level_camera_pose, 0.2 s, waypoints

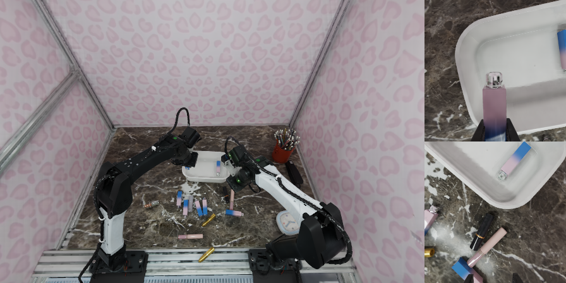R 102 747 384, -18 95 25, 80 -1 59, 37. L -108 763 501, 8 95 30, 97 -1 -25, 19. Camera 885, 0 77 64, 100 -1 0
R525687346482595525580499559037 L473691375508595530597499475019

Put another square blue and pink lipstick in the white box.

R528693337474594521563500578037 L478698381508594532598499478000
